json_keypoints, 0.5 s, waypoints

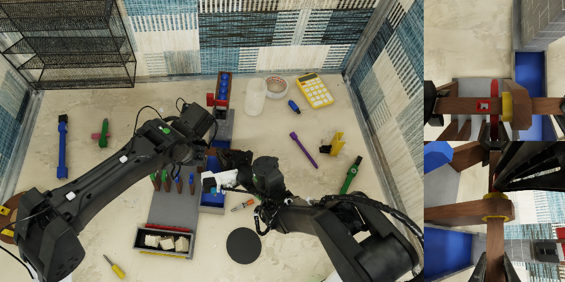R 379 -81 110, 76 59 -26, 37 -7 93, 18. L 376 6 129, 39 -6 -92, -17 -98 0, 9. Camera 19 -46 827, 49 -2 -87, -5 -100 -1
{"right": {"points": [288.0, -152.6, 141.4, 372.2, -80.1, 92.4, 386.3, -82.6, 127.3]}, "left": {"points": [329.3, 14.0, 239.2, 373.7, -8.1, 128.9, 378.8, 20.7, 129.1]}}

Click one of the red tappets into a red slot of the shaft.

{"right": {"points": [286.6, -151.1, 142.4, 375.0, -80.6, 100.9, 382.5, -81.9, 119.4]}, "left": {"points": [328.4, 12.8, 238.8, 372.3, -17.5, 129.0, 380.0, 26.0, 129.0]}}
